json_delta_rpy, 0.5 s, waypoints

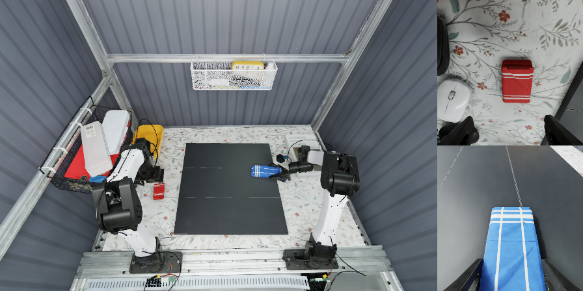R 394 -220 38, 12 86 -49, 99 -14 1, 61. L 307 363 94, 0 4 -100, 12 -99 -4, 78. Camera -113 67 887, 63 -2 -78, -2 -100 1

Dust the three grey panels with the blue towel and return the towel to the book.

{"right": {"position": {"x": -7.2, "y": 72.5, "z": -0.8}, "rotation": {"roll": -1.9, "pitch": 0.7, "yaw": 0.6}, "grip": 0.61}, "left": {"position": {"x": -0.1, "y": 0.0, "z": -0.1}, "grip": 0.88}}
